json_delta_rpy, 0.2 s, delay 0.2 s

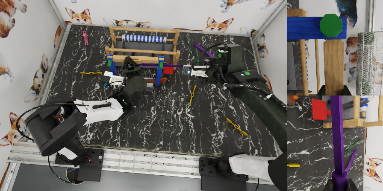R 384 -175 185, 64 28 -72, 74 2 67, 16. L 374 126 212, 95 30 -3, 3 0 100, 20. Camera -33 35 801, 40 3 -92, 8 -100 1

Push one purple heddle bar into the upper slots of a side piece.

{"right": {"position": {"x": -0.9, "y": 5.6, "z": 0.0}, "grip": 0.00}, "left": {"grip": 0.00}}
